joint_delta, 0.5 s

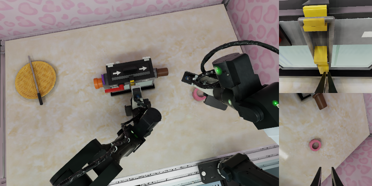R joints 17 71 71 -63 13 -46, 288 -257 223, 47 -8 -88, 75 -49 44, 17. L joints -57 127 58 36 -51 -26, 365 -24 35, 93 -2 -36, -3 -100 -2, 3. Camera 156 3 767, 27 -6 -96, -21 -98 0

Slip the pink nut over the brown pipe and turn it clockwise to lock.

R500500500500500500499 L450418434457457454499
